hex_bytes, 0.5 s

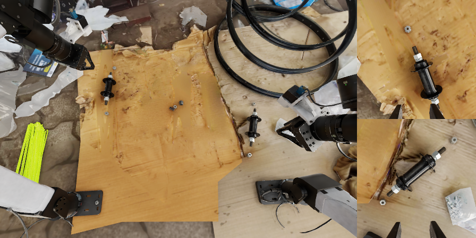R 315 408 121, -19 94 26, 82 1 57, 32. L -307 399 342, 9 95 29, 94 1 -34, 31. Camera 547, 1 94 35, 100 -1 0

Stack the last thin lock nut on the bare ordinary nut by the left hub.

800800800800800800A6A67F87C6FD7A78188EDAE8
